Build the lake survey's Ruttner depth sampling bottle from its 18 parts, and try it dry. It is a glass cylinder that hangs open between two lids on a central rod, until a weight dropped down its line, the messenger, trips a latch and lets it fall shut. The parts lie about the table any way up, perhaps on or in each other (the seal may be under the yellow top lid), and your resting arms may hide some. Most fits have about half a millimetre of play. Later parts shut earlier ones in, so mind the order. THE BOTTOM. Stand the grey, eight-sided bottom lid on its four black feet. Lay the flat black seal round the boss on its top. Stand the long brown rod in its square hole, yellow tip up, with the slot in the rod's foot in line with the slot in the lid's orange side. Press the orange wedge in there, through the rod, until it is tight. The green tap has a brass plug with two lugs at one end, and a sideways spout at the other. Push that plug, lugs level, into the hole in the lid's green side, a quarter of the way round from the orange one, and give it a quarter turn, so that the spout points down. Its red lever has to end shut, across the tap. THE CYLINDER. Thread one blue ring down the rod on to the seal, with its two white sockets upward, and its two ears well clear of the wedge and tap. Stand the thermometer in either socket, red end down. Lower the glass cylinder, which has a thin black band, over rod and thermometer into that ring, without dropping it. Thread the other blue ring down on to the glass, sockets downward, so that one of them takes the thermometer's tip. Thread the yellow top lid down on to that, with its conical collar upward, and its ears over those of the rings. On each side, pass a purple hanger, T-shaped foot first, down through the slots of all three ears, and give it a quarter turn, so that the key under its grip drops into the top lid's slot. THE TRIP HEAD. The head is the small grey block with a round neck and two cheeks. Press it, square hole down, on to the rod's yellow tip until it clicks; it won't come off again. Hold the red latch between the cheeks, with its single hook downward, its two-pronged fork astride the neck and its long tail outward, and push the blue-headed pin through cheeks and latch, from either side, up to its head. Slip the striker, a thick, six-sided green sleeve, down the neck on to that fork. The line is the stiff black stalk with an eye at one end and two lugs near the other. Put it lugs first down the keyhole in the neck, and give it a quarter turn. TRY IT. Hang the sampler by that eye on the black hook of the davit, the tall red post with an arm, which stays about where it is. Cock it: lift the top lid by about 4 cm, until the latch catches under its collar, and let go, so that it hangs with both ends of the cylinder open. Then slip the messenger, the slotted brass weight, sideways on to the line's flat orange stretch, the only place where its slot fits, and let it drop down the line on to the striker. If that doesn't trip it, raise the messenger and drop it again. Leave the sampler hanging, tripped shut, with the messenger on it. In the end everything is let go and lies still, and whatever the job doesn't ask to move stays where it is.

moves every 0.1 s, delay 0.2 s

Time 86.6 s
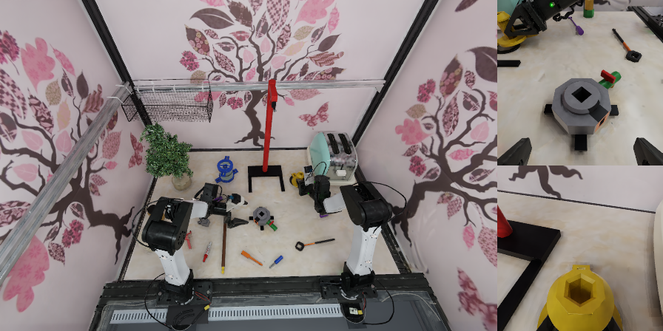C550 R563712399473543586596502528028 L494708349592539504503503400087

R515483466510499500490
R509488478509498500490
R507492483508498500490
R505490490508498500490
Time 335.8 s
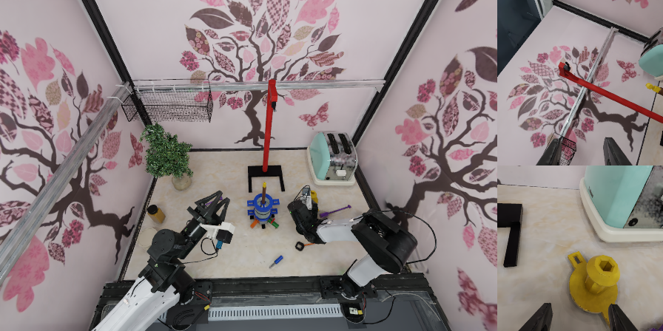C550 R563706365531540586595486472048 L477631328560475576540591498035

R520504513513512505500
R522503513509511503500
R516496509508508502500
R509492506507506501500
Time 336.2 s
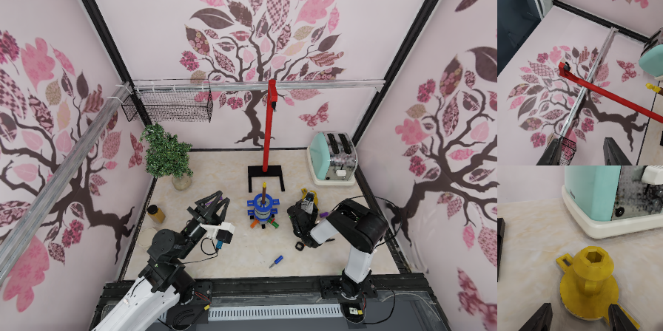C550 R567712368539532586591498459048 L477631328560475576540591498035

R504490504507504501500
R504490502506504501500
R504492501505504500500
R505493501504504500500
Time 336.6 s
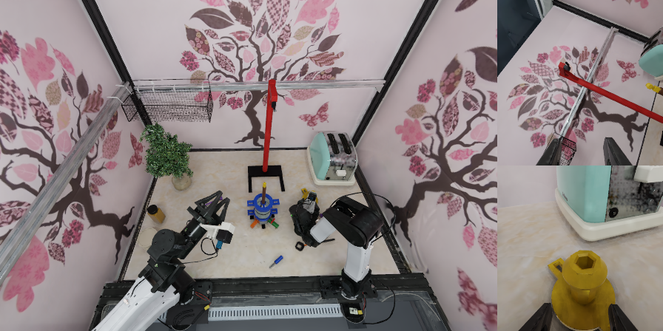C550 R568712369540530586591500458048 L477631328560475576540591498035

R505494500504504500500
R504496500502503499500
R503497500
R502499500
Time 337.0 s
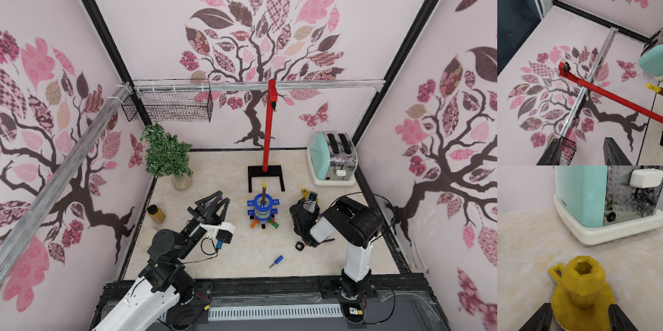C550 R569711369542528587590502456048 L477631328560475576540591498035

hold
hold
hold
hold
